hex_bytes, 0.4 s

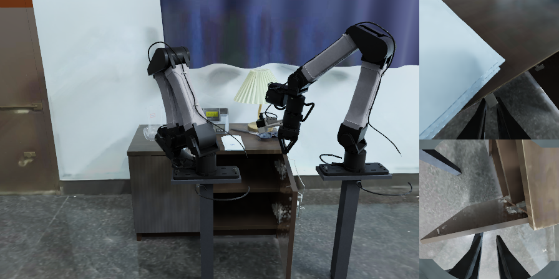R 258 481 1183, -12 99 6, 31 -2 95, 26. L -55 590 1252, 36 66 66, 87 1 -49, 17. Camera 691, 0 35 94, 100 1 0

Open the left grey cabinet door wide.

788A3B77E82998F7549377A485C7A879B7A6871F71
